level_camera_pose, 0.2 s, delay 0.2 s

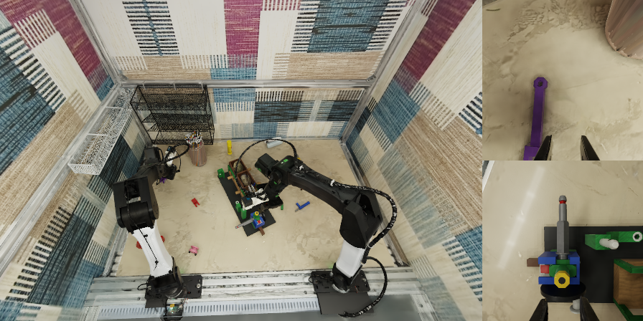R 74 745 358, -34 92 -18, -43 1 90, 28. L -355 827 602, 3 79 61, 96 15 -25, 24. Camera 889, 0 78 63, 100 0 0
R519686339466592482457501590028 L411707401503579561596515475024

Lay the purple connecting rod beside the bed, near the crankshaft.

R519686339466592482457502590029 L405708404495577564597520483025
